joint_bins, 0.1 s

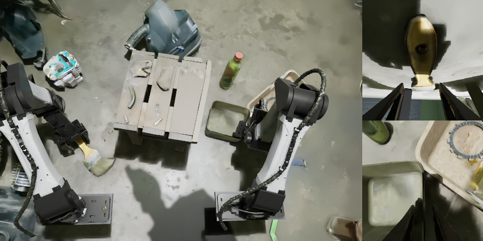R joints -14 144 33 49 1 6, 308 -341 58, 46 -14 -88, -34 -94 -4, 36. L joints 22 151 72 -35 6 -15, 247 340 44, -33 -25 -91, 62 -79 -1, 67. Camera 4 1 1020, 33 -7 -94, -2 -100 7

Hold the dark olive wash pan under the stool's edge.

130 128 129 126 130 131 103 128 130 129 130 128 128 182
